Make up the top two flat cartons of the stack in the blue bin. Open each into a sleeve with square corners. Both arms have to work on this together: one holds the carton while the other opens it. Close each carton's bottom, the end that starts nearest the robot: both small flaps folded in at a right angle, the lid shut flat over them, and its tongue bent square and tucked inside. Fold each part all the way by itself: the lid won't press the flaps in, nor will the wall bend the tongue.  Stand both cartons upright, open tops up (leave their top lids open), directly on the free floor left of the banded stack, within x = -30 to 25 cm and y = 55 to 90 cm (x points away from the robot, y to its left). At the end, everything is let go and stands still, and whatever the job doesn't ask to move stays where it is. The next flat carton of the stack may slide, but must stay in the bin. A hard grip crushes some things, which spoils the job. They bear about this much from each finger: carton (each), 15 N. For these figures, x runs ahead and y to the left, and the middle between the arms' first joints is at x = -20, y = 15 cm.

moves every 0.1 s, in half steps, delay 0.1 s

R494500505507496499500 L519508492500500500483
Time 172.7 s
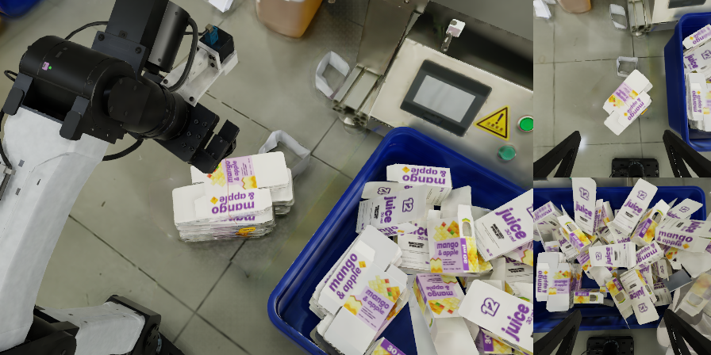C562 R587626255529589536578499438094 L480625336528588539579503438095

R488500510513492500500 L538514484500500503483
R476498518526484500500 L578530469499498506491
R470490527534478498500 L602538460501494504500
R467484532541474497500 L618548457501488507500
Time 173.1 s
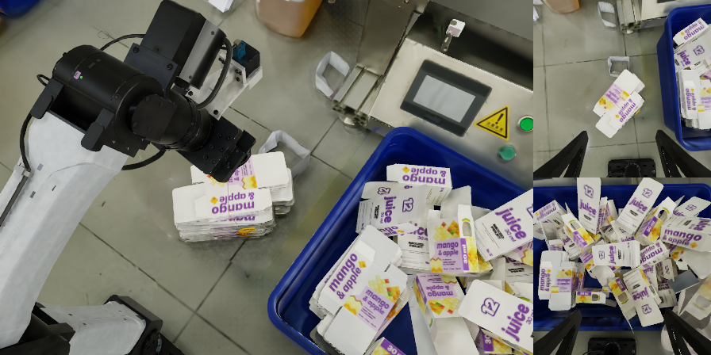C562 R585628255527588540580503440094 L490628331529589536575503433078

R466480541546470496500 L623552463502482506500
R468480542547468497500 L627552468504478507500
R466480544547468497500 L627554468505476506500
R464478545549468496500 L624550471505476506500
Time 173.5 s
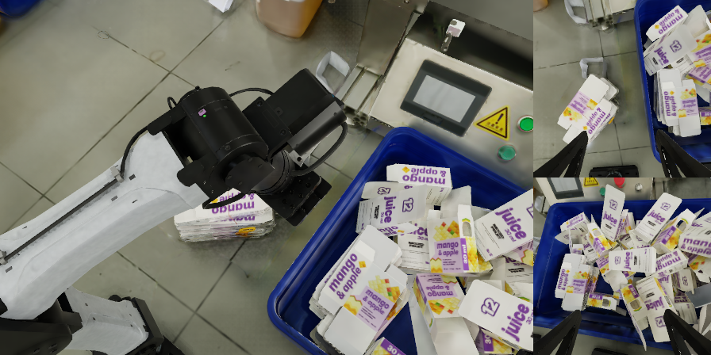C562 R580629258521579557585513450094 L512638320524591533572506431078

R463476546549466493500 L625540472507476502500
R462474545549466493500 L619536474506478501500
R463470543549468493500 L612540475504480502500
R463470541550468495500 L596550481502482506500
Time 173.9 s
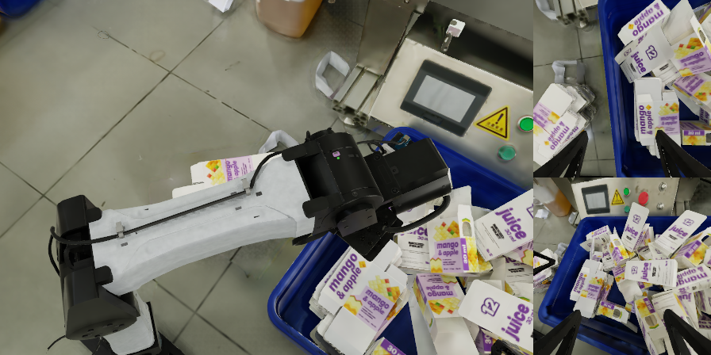C562 R575629262513567573591522464094 L534648313518592534574510434078

R463468541550468495500 L583560484499484508500
R462468539552468494500 L550572498493486514500
R461466537550466492500 L525580508490488516500
R463466533549470493500 L503578513486490517500
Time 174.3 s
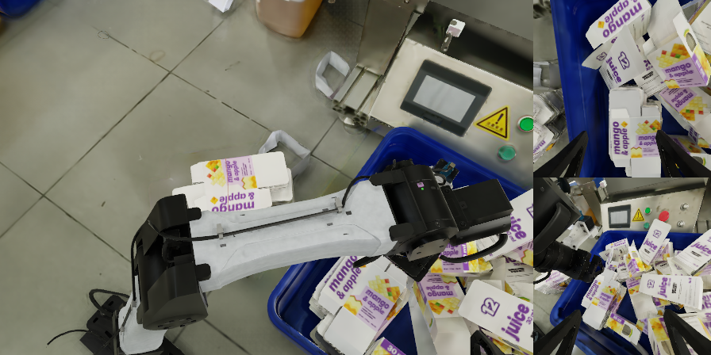C562 R570630266504551586594527480094 L548659309512594532576512436078

R466462531546472496500 L497574515483492514500
R472464526539476497500 L493560514486492511500
R477464519532480497500 L490550510488494510500
R483468514523486497500 L490536503490498510500
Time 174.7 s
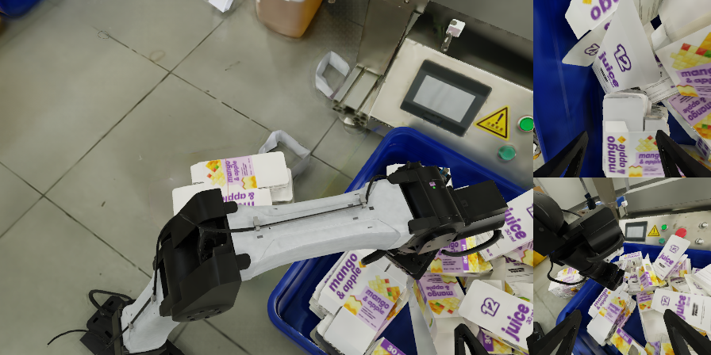C562 R566629270495535594596528494094 L549669311506596526578512438078

R486474509516488497500 L490524500494498508500
R488478505512492498500 L487516500496498508500
R488484505507492499500 L486514501496498508500
R488486502506494501500 L486514501496498508500
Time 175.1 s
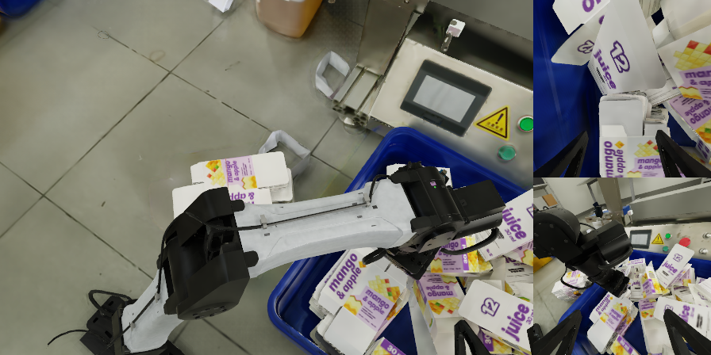C562 R565627271493530595596527498094 L550671311506597524578511438078

R488490502506494501500 L486514501496498508500
R491492502 L487512503498498507500
R496496501 L488510502498498507500
L490506500
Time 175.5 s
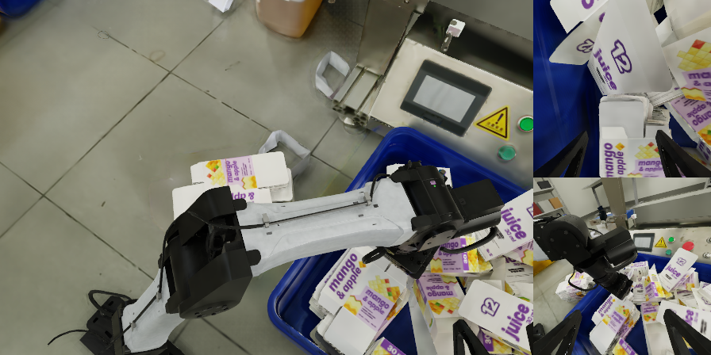C562 R564625271491527596596527502094 L549672311505597523578511438078

L492502499
L496500498
hold
hold
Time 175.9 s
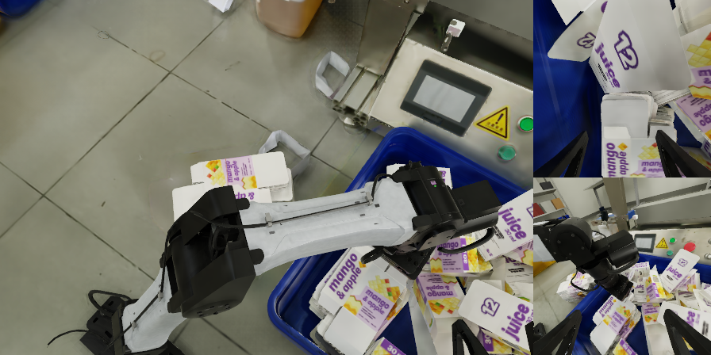C562 R564625271490526596596527502094 L548673311502597523578512439078

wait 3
L503496500
L503496500
hold
hold
L510510510
L519522520
L523534525
L524538526
L520530517
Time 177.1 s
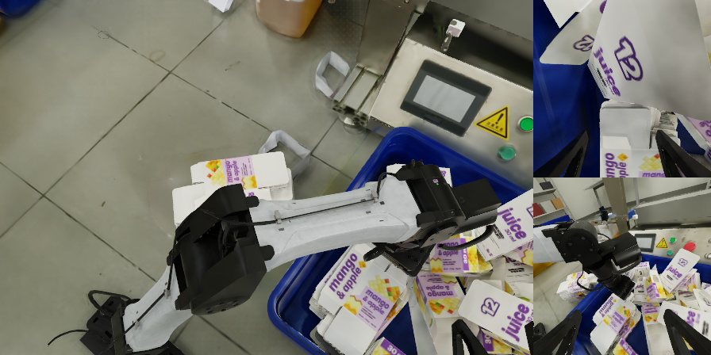C562 R564625271490526596596527502094 L549676313500597522579513440078

L516520510501502494500
L512512505501502494500
L507510502
L503510503
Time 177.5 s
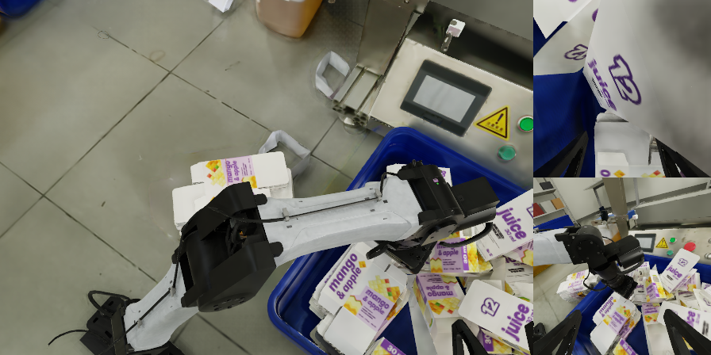C562 R564625271490526596596527502094 L551678315502597522579512440078

L501508502
L500508503
L500510503
L500508503
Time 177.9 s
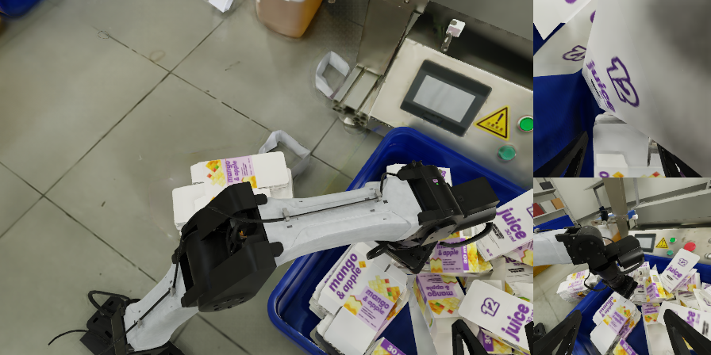C562 R564625271490526596596527502094 L551679315503597522579512440078

L501504502
hold
hold
hold
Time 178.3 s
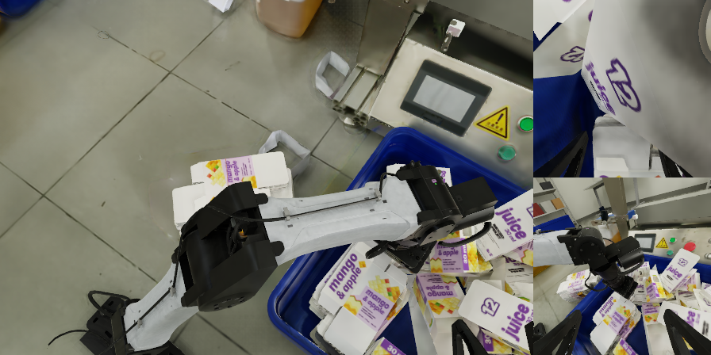C562 R564625271490526596596527502094 L551679315503597522579512439078

hold
L499502498498500501495
L499504498498500501495
L500504500500500500495
L498504501500500500495
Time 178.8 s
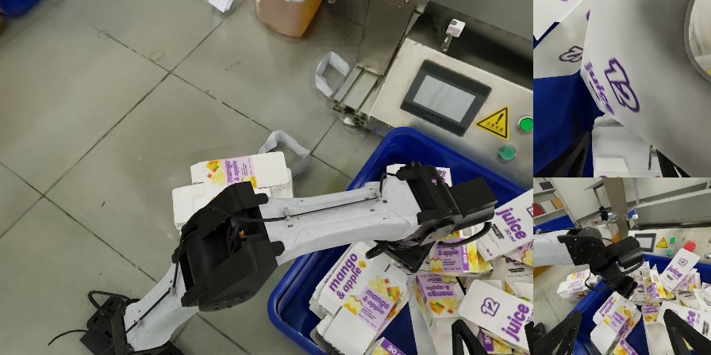C562 R564625271490526596596527502094 L552680315503597522579511439073

L498502501500500500495
L498502501500500500495
L500500500500500500495
L500500500500500500495
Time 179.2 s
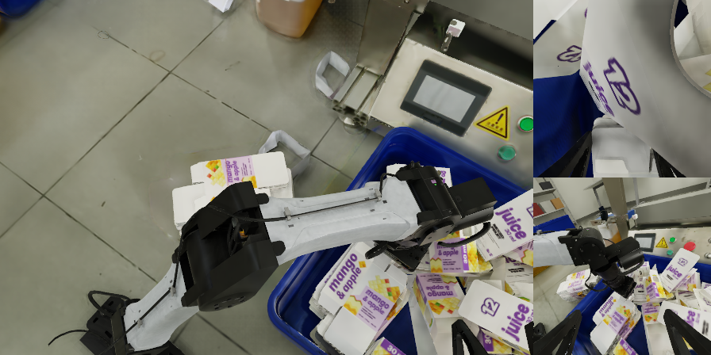C562 R564625271490527596596527502094 L551680315503597522579511439066

L500500500500500500495
hold
hold
R500500500500500500460 L499484498
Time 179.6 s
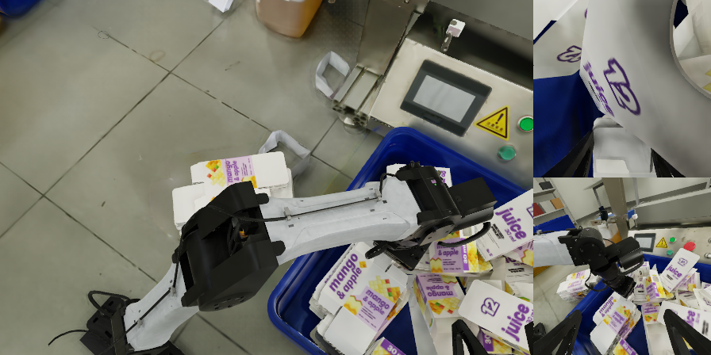C562 R564625271491527596596527502094 L552680315503597522579511439063

R500498500500500500460 L499466498
R500500500500500500467 L500430500
R500500500500500500488 L500396500
R500498500500500500493 L490380503499496498500
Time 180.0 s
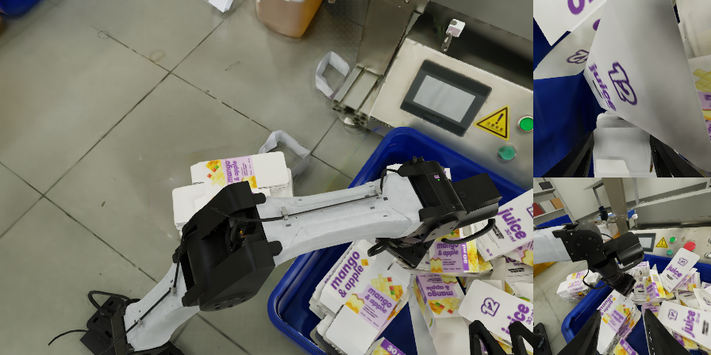C562 R564625271490527596596527502048 L553675315504597522579511439063

L468380503497492503500
L426410514494474499500
L393436524491456495500
R485500507502496499500 L368458531489442486500
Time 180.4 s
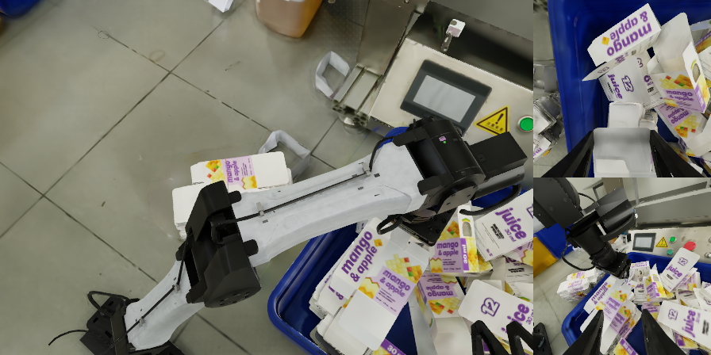C562 R564625271490527596596527502044 L553658318510597524581506441063

R472502513503494497500 L374446539491434471500
R440508528507486499500 L392442542498432460500
R420506538512482498500 L406452544500432456500
R400502552519476498500 L412466544500432456500
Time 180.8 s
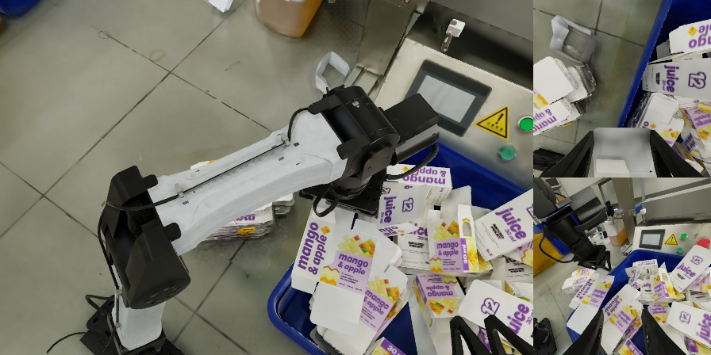C562 R557628274483527595596528509044 L527655325506598519596500473063

R395498558522476498500 L413472546498432457500
R396496565524478498500 L413470549501434457500
R400488567527482498500 L414468550501434457500
R408486571530486499500 L412468547501434457500
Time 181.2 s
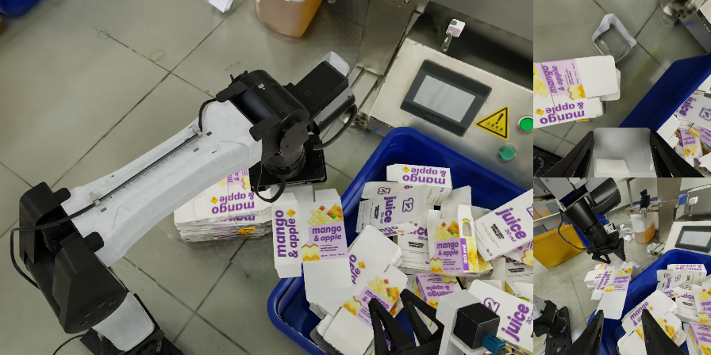C562 R535633281463522590591527531044 L509654333514597521598484509063

R414486571528488500500 L412470547500436459500
R425486572530490501500 L412470544501438460500
R429484571530492501500 L415472544502440462500
R442490571528496503500 L428474539502448465500
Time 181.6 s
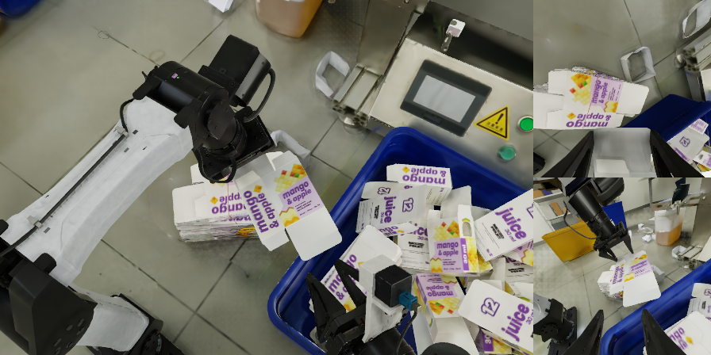C562 R517639292450518585586526545044 L491653341520595525585470544063

R451488569528498503500 L440474534503454469500
R468490565525504502500 L462476523504468473500
R478492562524506504500 L477476516506476479500
R487482547523506502500 L492476506506488485500
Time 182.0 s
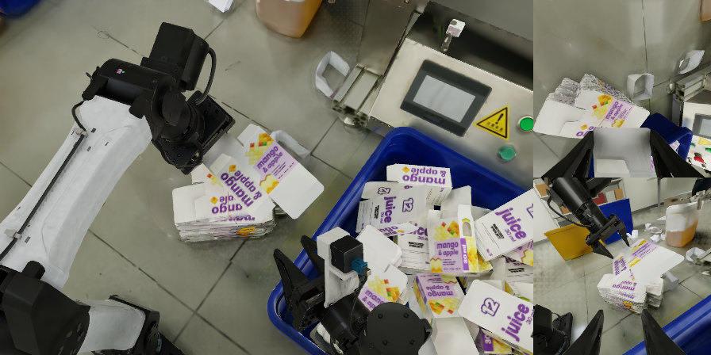C562 R508645302446516583584524549044 L479652346524593529567462564063

R492474538521506503500 L503476503507494489500
R496460524521504503500 L506476501508498491500
R498456517519504505500 L506478501508498494500
R500456513517504504500 L506478501508498494500
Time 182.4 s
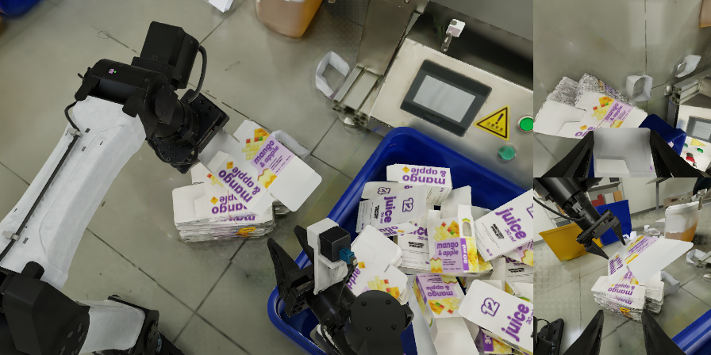C562 R507648306448514584584522549044 L479652347526592529564461566063

R500460510514502504500 L504478502508498494500
R499464508511502504500 L504480502508498494500
R499466508511502504500 L504486502505498496500
R499470508511502504500 L503492503
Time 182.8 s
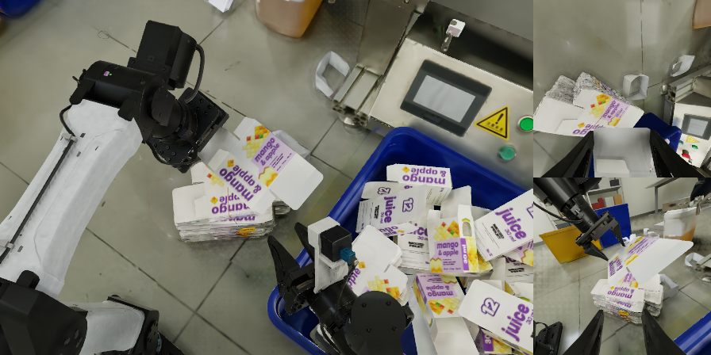C562 R507646307448512585585521549044 L479650347528591532563458565063

R499476506508500504500
R500488503
hold
hold
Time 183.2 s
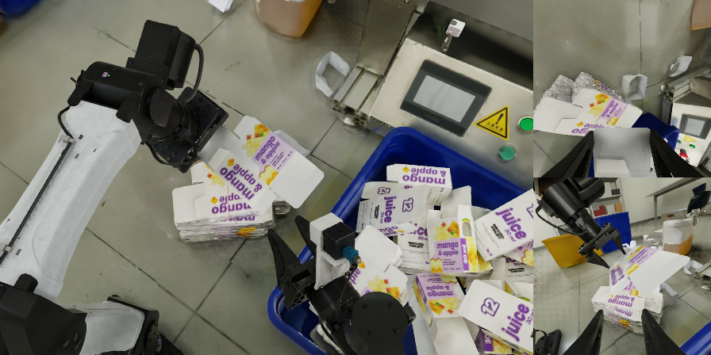C562 R507642308449507586585520549044 L479649347528590533562457566063

R500506500
R500504500
R502504499
hold
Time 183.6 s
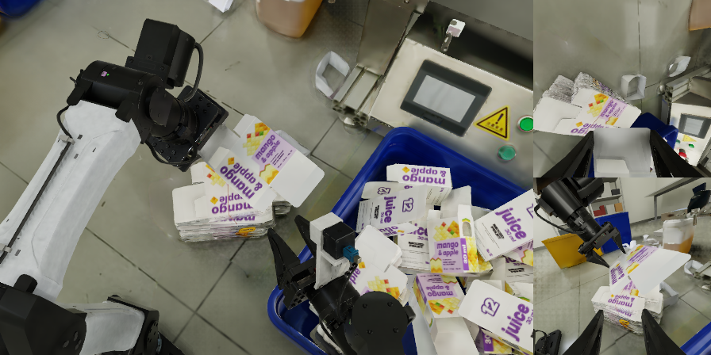C562 R507643308449507585585521549044 L479649347528590533562457566063

hold
hold
hold
hold
hold
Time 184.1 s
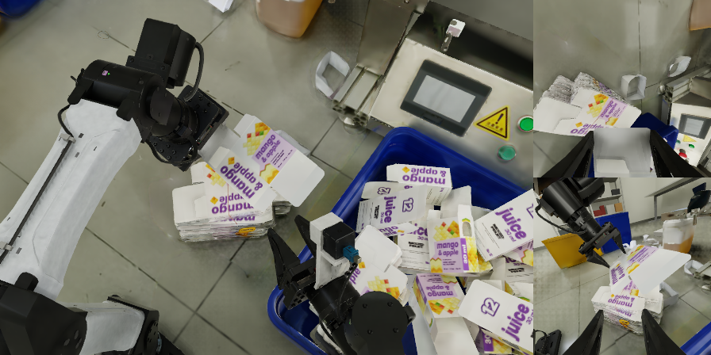C562 R507643308449507586585521549044 L479649347528590533562457566063

hold
R496500501483502527500
R494498502469502554500
R491494505447506590500
R489490506435508616500
R483488517437508612500
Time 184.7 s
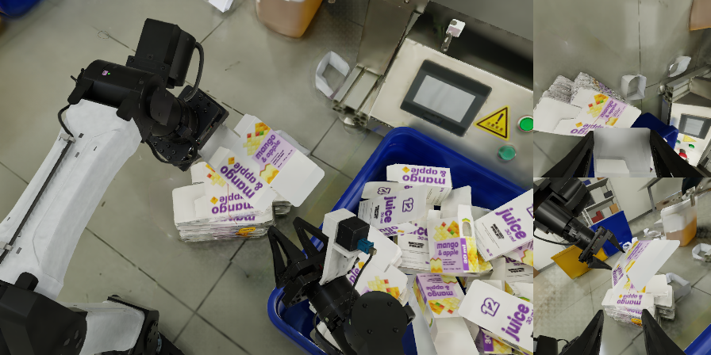C562 R506643308448507585576549542044 L479649347528590533562457566063

R480488529444508601500
R479490538462506567500
R481490539479506541500
R484492537494504521500
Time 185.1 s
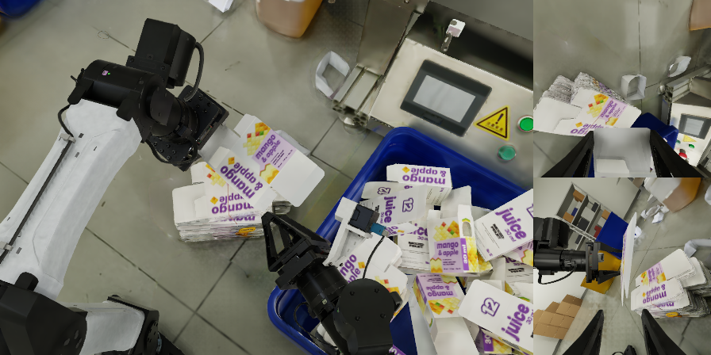C562 R503643311447508584546586521044 L479649347528590533562457566063

R486494533500504510500
R490494529502504506500
R491494523504504502500
R494490518504504502500
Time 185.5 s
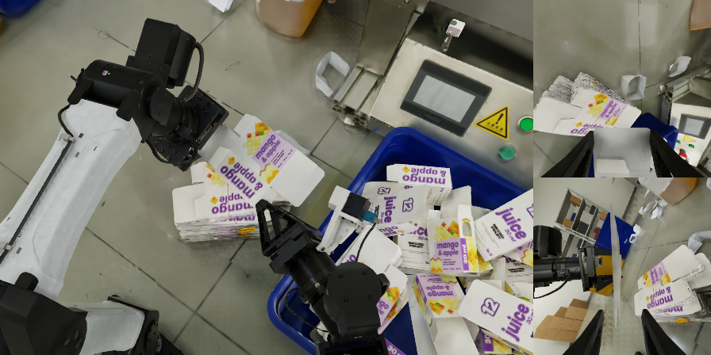C562 R501644316447508584541589518044 L479649347528590533562457566063

R496490511506504501500
R498490507
R499490506
R498492504
